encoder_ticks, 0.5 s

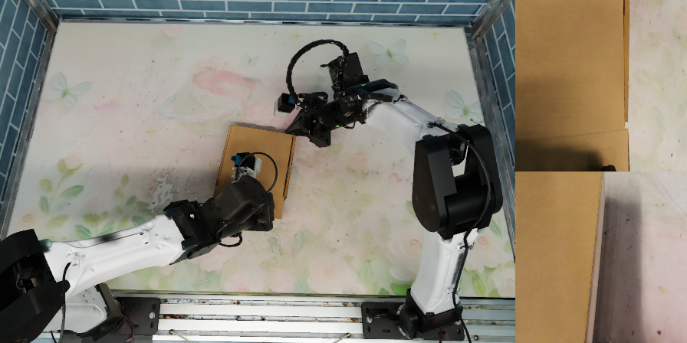R joints 18 122 85 -35 -39 -62, 404 -64 46, 3 68 -73, 100 -6 -2, 0. L joints -57 88 43 -4 -2 -56, 218 -15 74, 40 -54 -74, -9 -83 55, 0. Camera 0 9 839, 36 0 -93, 2 -100 0
2253,3438,3017,1654,1600,1340,0,1400,3046,2542,2007,2027,1416,0

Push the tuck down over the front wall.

2253,3438,3018,1654,1600,1340,0,1393,3057,2520,2046,2040,1410,0
